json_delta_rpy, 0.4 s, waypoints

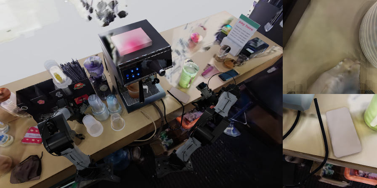R 332 -424 166, 55 41 -73, 58 -81 -1, 92. L 354 310 21, 37 -29 -88, -63 -78 -1, 74. Camera -105 -42 959, 54 -4 -84, -9 -100 -1

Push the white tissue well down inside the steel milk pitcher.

{"right": {"position": {"x": 0.2, "y": 0.3, "z": 0.2}, "grip": 1.00}, "left": {"position": {"x": -8.0, "y": -0.4, "z": -7.3}, "rotation": {"roll": -0.2, "pitch": 1.5, "yaw": 1.0}}}
